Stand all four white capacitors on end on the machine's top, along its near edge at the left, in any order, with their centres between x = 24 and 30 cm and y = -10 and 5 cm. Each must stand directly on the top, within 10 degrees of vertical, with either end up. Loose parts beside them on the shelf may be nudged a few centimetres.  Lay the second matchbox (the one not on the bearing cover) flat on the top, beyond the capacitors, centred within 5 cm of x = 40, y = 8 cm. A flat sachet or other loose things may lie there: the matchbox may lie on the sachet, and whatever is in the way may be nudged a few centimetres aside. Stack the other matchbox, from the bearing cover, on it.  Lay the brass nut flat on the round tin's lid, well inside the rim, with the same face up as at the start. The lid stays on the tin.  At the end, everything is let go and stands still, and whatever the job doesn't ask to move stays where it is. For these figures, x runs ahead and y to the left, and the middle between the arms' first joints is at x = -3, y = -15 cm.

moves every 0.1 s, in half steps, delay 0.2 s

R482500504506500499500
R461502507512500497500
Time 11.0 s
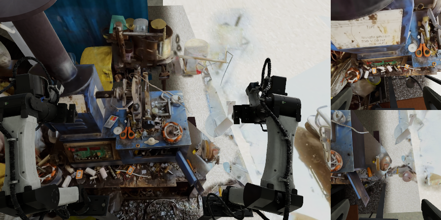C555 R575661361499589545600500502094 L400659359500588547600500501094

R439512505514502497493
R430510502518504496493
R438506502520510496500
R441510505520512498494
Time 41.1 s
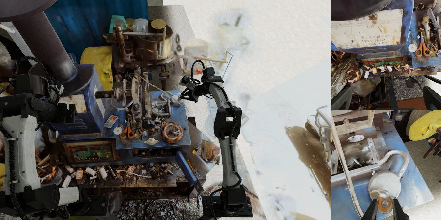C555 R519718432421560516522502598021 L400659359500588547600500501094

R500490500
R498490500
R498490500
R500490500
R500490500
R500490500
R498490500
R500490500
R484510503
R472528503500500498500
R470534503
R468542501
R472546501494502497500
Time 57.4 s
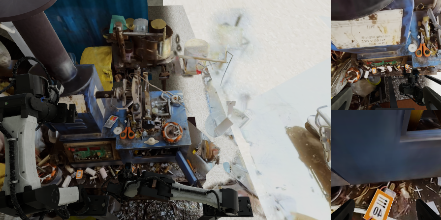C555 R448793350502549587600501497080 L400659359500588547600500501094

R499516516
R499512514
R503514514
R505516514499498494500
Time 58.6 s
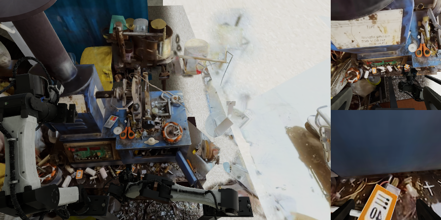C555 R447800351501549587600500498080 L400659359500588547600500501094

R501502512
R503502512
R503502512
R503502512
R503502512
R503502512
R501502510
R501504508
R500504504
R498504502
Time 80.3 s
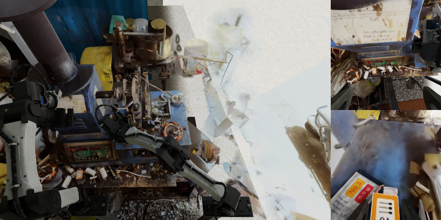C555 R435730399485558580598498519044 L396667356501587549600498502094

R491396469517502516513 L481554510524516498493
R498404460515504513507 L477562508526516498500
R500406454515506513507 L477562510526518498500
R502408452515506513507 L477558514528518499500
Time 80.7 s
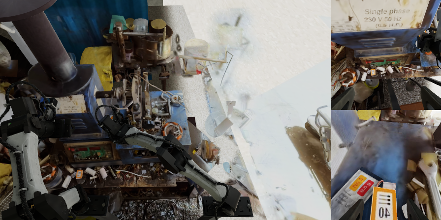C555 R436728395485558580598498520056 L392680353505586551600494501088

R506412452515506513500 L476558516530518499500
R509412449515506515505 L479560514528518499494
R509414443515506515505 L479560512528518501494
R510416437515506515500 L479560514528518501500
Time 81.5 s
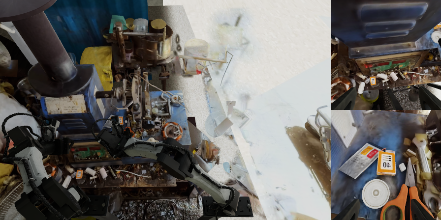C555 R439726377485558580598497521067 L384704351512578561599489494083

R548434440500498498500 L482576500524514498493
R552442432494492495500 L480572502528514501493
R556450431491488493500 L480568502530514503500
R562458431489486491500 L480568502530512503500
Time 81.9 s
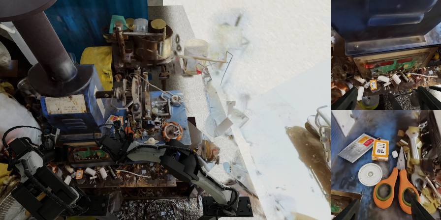C555 R447724368487562577597492523067 L380720348516573566599485492076

R568464432489484489500 L482568500530512505500
R572468432487482487500 L482566498532512505500
R576468435489480487500 L486566497532510507493
R578470439489476487500 L488564495532510507493
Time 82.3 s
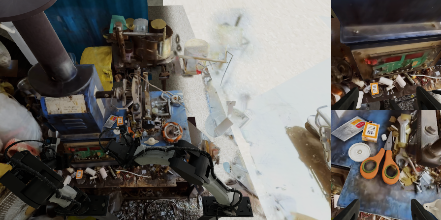C555 R456723360487568572595489528067 L377732346519569570598484490076

R575472442491476489500 L492558495532508507500
R577472453493476493500 L490554497531508509500
R580474463492476495500 L492552495531506511500
R575472473494476499500 L494546495529506511500
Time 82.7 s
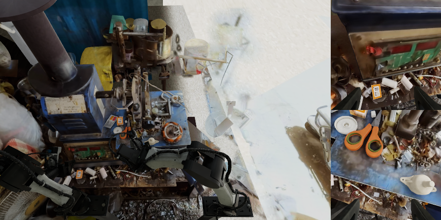C555 R469724352487574566592484536067 L375745343519563575598484488070

R574470484496476504500 L497546494527504508495
R575472493497478506500 L498546496527504508495
R579476493498476504500 L496548496527502508500
R577478497500474504500 L492548497527500510500
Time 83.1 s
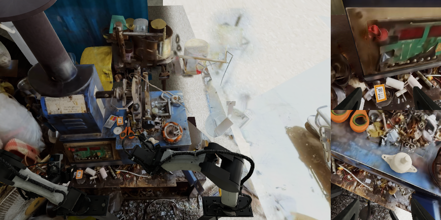C555 R483724349485579560588483545067 L374756341518557580598487487066

R576478499499472506500 L490548497525500512500
R576480501501472506500 L492550495525500512500
R574480503503472508500 L496548496521500512495
R572484504505470509500 L501544494519498510495
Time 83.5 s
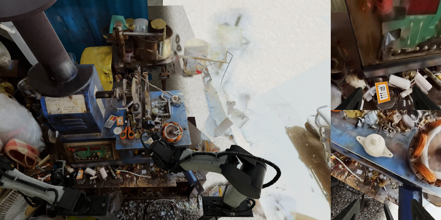C555 R499724349482581555585484551067 L373767339515552584599491488066

R572486504505468509500 L505540494519498508500
R542484502507472509500 L506522499518500506500
R538484505509470509500 L508518499516500503500
R543484512511470509500 L510516501516500503500
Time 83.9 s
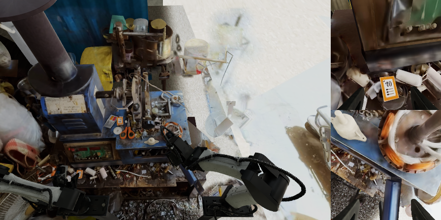C555 R513724351478582552582486556067 L371777337510550586599496490061

R565486516511470509500 L514524499516498501500
R541484510511474509500 L516516499514498497500
R531488511507468507500 L516508499514500497500
R533496515499464506500 L512504501514500499500
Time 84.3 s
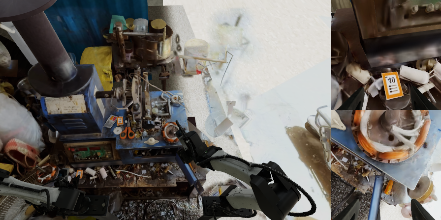C555 R525724355475582551579487559067 L371782336508548587600499491061

R548500522496468504500 L514506501514500497500
R541488534497464506500 L520502502512500495500
R522472542501458510500 L520494504513500493500
R515458554505458514500 L518490504512500495500
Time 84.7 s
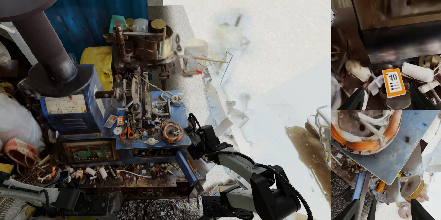C555 R535725361469584545574492566067 L370784336506547588600502492061

R509450557507458515500 L518490504511500493500
R501450554505458514500 L520490502511500491500
R497448552505458516500 L522490502511500491500
R498446548505460516500 L522490502511500491500
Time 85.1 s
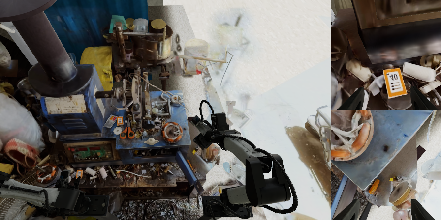C555 R540720373461582542568494573067 L370784336506546588600504492061

R500444544504460518500 L522490502511502491500
R500444542504462518500 L522490502509502491500
R492460517503468516500 L522492502509500489500
R491458513502470518500 L524492502509500489500
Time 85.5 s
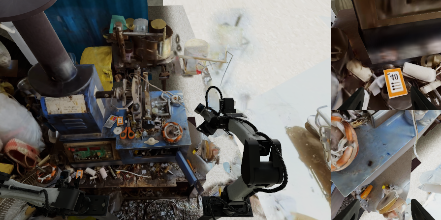C555 R544712386452578539559496581067 L369784336505546588600505492061

R492454517500468520500 L524492502509500489500
R499444536502470520500 L524492502509500489500
R506440543504472520500 L524492502509500489500
R505446531502472518500 L524492502509500489500
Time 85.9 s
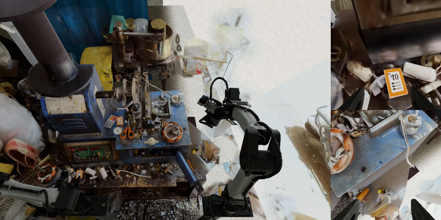C555 R546707395444575535551498586067 L369784336505546589600505492061

R501456514500474518500 L520492502509500489500
R497464506499476516500 L516492501507500491500
R494470497499480516500 L512494501505500492500
R492470501499482514500 L510496501503500494500
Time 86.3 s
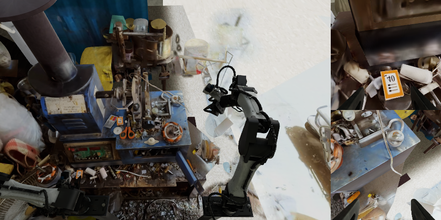C555 R551700405438572533545498589067 L371783336506543590600503492061

R491476493499484514500 L510498499501500494500
R489476493501486514500 L510498499501500494500
R489478489501486514500 L510500499501500494500
R489476493501488514500 L510500499
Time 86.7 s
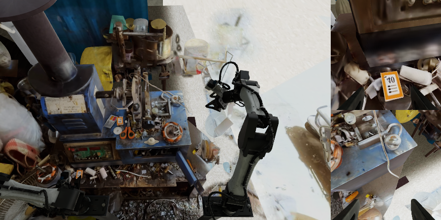C555 R552698408435570530541498591067 L371783336506542590600503492061

R488474495501488514500 L510500499
R487478491501490512500 L510498499
R487478491501490512500 L510498499
R487478491501490512500 L510498499
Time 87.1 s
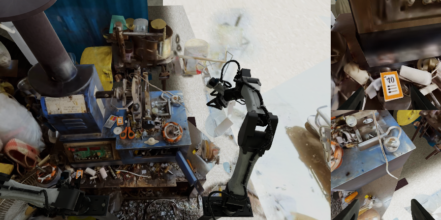C555 R553696410434569530539498592067 L371783336506542590600502492061

R489478493501490512500 L510500499
R487482487501490512500 L508500499
R485486483499492512500 L508500499
R483488482499492512500 L508500499
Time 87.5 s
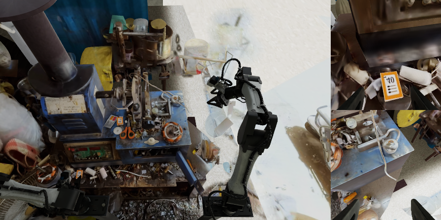C555 R553695411433568529538498593067 L371783336506542590600502492061

R483488482499492510500 L508500499
R485488485499492510500 L508500499
R485488485499492510500 L508500499
R485486485501494510500 L508500499
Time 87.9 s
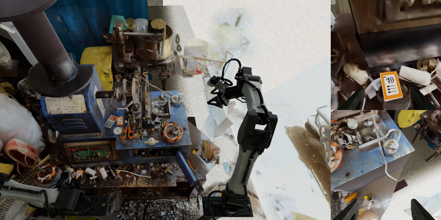C555 R553695411432568528537499593067 L371783336506542590600502492061

R485486485501494510500 L508500499
R485486485501494510500 L508500499
R485486485501494510500 L506500501
R485486485501494510500 L506500501
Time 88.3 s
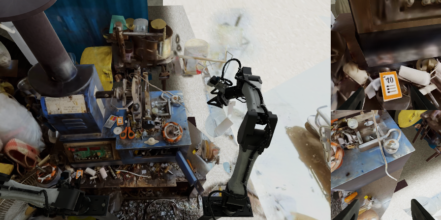C555 R553695411432568528537499593067 L372783336507542590600501492061

R485486485501494510500 L506500501
R487488485499494508500 L506500501
R491492485499496506500 L504498500
R493494487 L504498500
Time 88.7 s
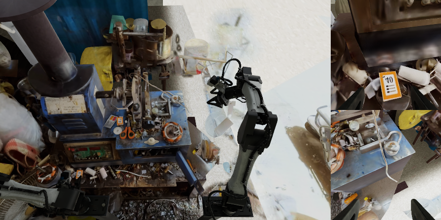C555 R552694411429565528536499593067 L372783336507542590600501492061

R495496490 L504498500
R497494492 L504498500
R497494492 L504498500
R499492492 L504498500
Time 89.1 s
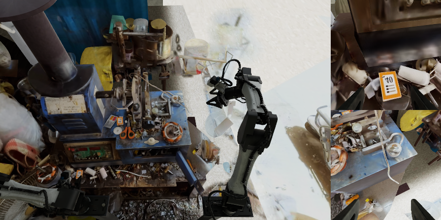C555 R552695410429565527535500594067 L372783336507542590600501492061

R499492492 L504498500
R497494492 L504498500
R497494492 L504498500
R497492492 L504498500
R499492494 L504498500
R499492494
R499492494 L504504504
R497492494 L505510510
R499492494 L504520518
R499492494 L502528524500498502500
R499492494 L492530527499496506500
R499492494 L476528526501494510500
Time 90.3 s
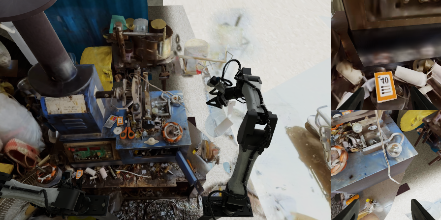C555 R552695410429565527535500594067 L376785338509542590600496492061

R499492494 L464522523501494514500
R499492494 L458518520501494516500
R499492494 L462518519499494516500
R498492496 L468520517497494514500
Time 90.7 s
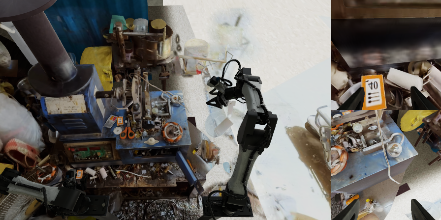C555 R551695410428565526535500594067 L377788340510541591599493493061

R498490496 L469518513497496514500
R498490498 L469518513497494514500
R500490498 L467520513497494516500
R500488498 L471518511497496516500
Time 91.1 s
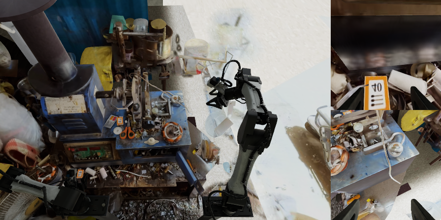C555 R551695409428565526535501594067 L377790342509540591600493493061

R500488498 L471514509495496516500
R500488498 L467508507497496516500
R500488498 L467508507497496516500
R500488498 L469508507497496516500
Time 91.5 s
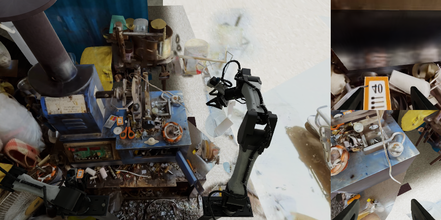C555 R551696409428565526535501594067 L377791343509540591600493494061

R500488498 L469508507497496516500
R500488500 L469508507497496516500
R500490500 L471510505497496514500
R498494500 L471510505495496514500
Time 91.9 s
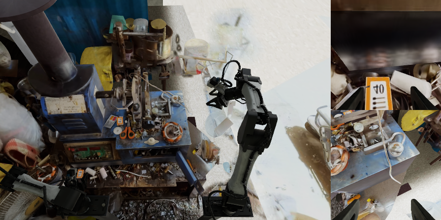C555 R551695409428565526535501594067 L377791343508540591600493494061

R500496500 L471510505495496514500
L471510505497496516500
L473510506497498516500
L473510506497498516500
L473510506497498514500
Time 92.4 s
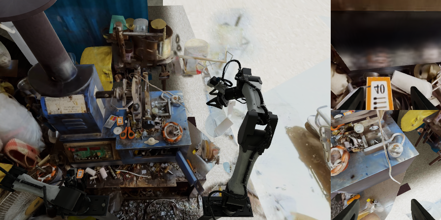C555 R551694409428565526535500594067 L377791343508540591600493494061

L473510506497498514500
L473510506497498514500
L473510506497498514500
L475510506497498514500
L480508504495498512500
L482506504497498512500
L482506502497498512500
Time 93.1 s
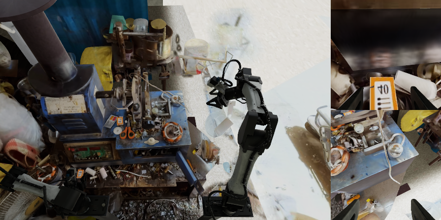C555 R551694409428565526535500594067 L375791343507540591600494494061

L482504502497498512500
L482504502497498510500
L482504502497498510500
L482504502497498510500
L484504503497498510500
L482504502497498510500
L482504502497498510500
L482504502497498510500
L482504502497498510500
L484504503497498510500
L484504503497498510500
L486502505499498510500
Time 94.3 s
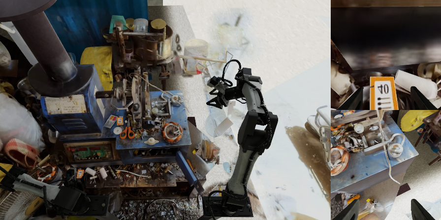C555 R551694409428565526535500594067 L375792343507541591600495495061

L488502505499500508500
L490500503499500506500
L492502503
L492502503
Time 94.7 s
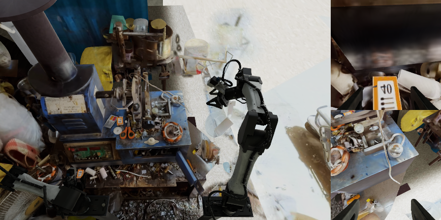C555 R551694409428565526535500594067 L374792343506542591600497495061

L492500503
L492500503
L492500503
L492500503
L492500503
L492500501
L492500501
L492500501
L492500501
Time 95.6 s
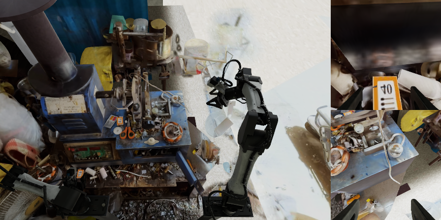C555 R551694409428565527535500594067 L374792343505542590600498495061

L492500501
L492498501
L494498501
L494498501
L494498501500498502495
L494498501502498502495
L496498502502500502492
L496498502502500502492
L498498500500500502492
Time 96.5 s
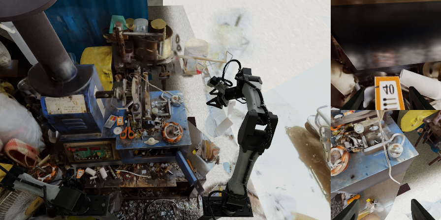C555 R551694409428565527535500594067 L374792343505542590600498495055

L498498500500500502492
L498498500500500502492
L498498500500500502492
L498498500500500502492
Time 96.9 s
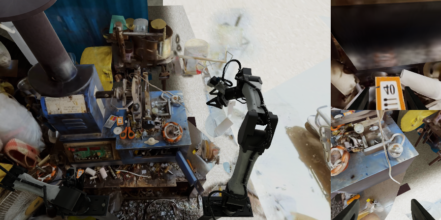C555 R551694409428565527535500594067 L374792343505542590600498495041

L500498500500500502492
L500498500502500502492
L500498500502500500492
L500498500500500500492
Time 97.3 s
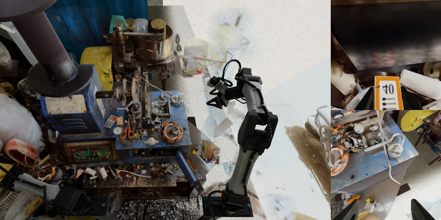C555 R551694409428565527535500594067 L373792343505542590600499495032

L500498500500500500495
L500498500500500500495
L500498500500500500506
hold
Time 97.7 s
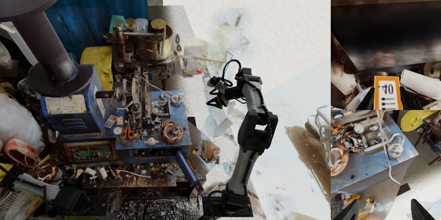C555 R551694409428565527535500594067 L373792343505542590600499495031

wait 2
L494480495
L489460491500504502500
L485442483498506502500
L484434476496510502500
L494428475490510497500
L514424475485512491500
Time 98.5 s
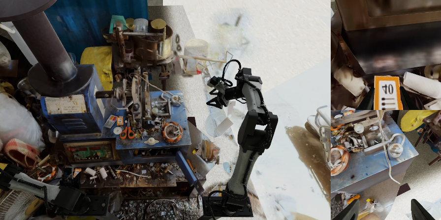C555 R551694409428565527535500594067 L368785342504544590600505494031

L535414485482514482500
L541410490478512478500
L547408496476508476500
L554406501474508476500
